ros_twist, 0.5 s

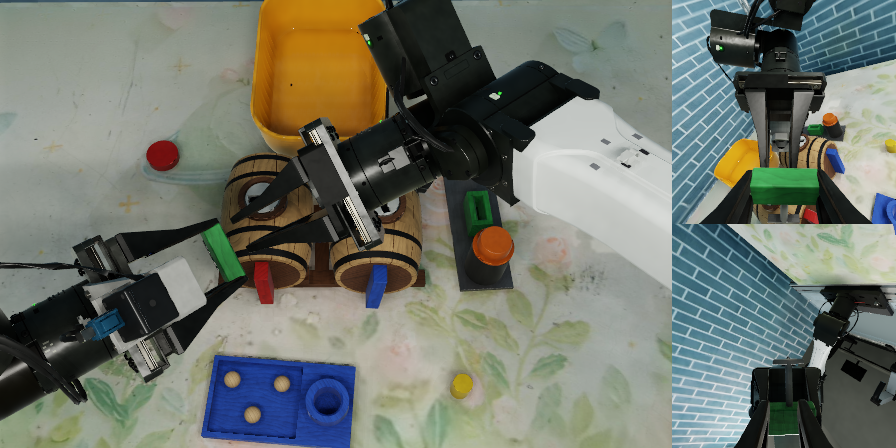R 261 70 246, -32 89 -33, -74 -45 -50, 21. L 229 94 262, 57 -81 -13, -75 -45 -48, 43. Camera 11 4 730, 46 0 -89, 0 -100 0

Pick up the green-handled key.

right_twist: {linear: {x: 0.000, y: 0.000, z: 0.000}, angular: {x: 0.01, y: 0.01, z: 0.00}}
right_gripper: {position: 0.021}
left_twist: {linear: {x: 0.000, y: -0.001, z: 0.000}, angular: {x: 0.00, y: 0.00, z: 0.00}}
left_gripper: {position: 0.000}
